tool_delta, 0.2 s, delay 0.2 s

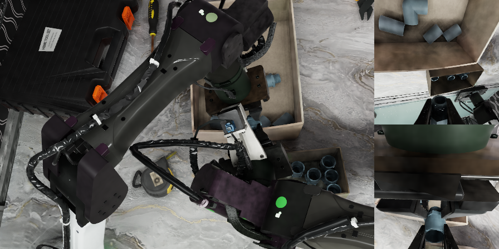R 9 692 248, 0 49 87, 95 -28 16, 23. L 6 699 282, 27 94 -20, 96 -25 13, 22. Camera 868, -14 92 36, 99 15 0

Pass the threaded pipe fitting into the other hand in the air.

R500500500500500500490 L500500500500500500527
